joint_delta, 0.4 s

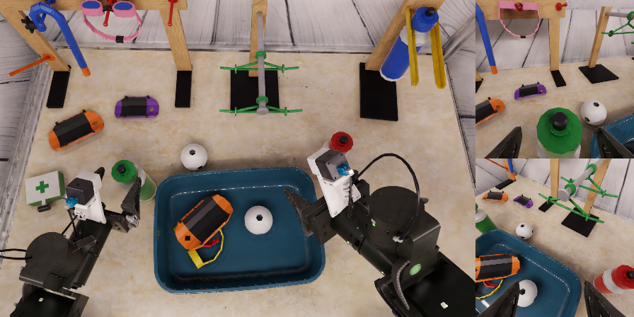R joints 29 62 49 -20 -6 -2, 298 -118 231, 68 51 -53, 58 -81 -3, 68. L joints -14 57 11 34 0 0, 319 230 162, 95 -23 -19, -23 -97 0, 77. Camera 154 -4 754, 34 1 -94, 2 -100 0

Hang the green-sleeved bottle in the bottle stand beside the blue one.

R500500500500500500501 L498260469275503503502
